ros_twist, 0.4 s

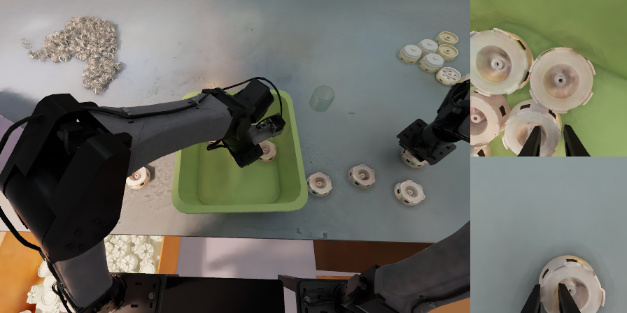R 365 -492 24, 25 -32 -91, -79 -61 0, 19. L 334 -37 31, 14 -22 -97, -86 -51 -1, 26. Camera 63 -16 578, 43 2 -90, 3 -100 -1

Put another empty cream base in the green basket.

right_twist: {linear: {x: -0.018, y: 0.164, z: 0.121}, angular: {x: -0.09, y: -0.20, z: 0.33}}
right_gripper: {position: 0.006}
left_twist: {linear: {x: 0.003, y: 0.005, z: 0.135}, angular: {x: -0.19, y: -0.23, z: 0.03}}
left_gripper: {position: 0.025}
